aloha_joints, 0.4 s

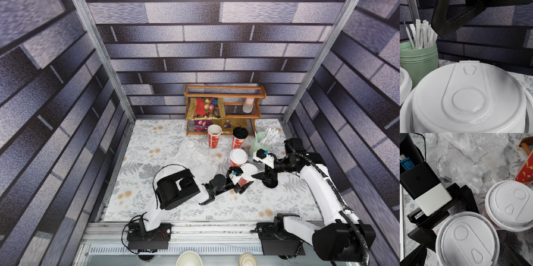R joints -2 65 59 -67 -47 -68, 221 -190 220, 23 72 -65, 95 -30 0, 81. L joints -64 119 48 69 2 0, 225 -169 132, 41 -91 -3, -91 -41 0, 79. Camera -125 69 899, 64 0 -77, 0 -100 0
[-1.112, 2.072, 0.830, 1.213, 0.029, -0.006, 0.83, -0.028, 1.138, 1.034, -1.168, -0.821, -1.190, 0.85]

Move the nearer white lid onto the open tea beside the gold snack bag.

[-1.112, 2.072, 0.830, 1.213, 0.029, -0.006, 0.81, 0.032, 1.120, 0.900, -0.976, -0.799, -1.089, 0.84]
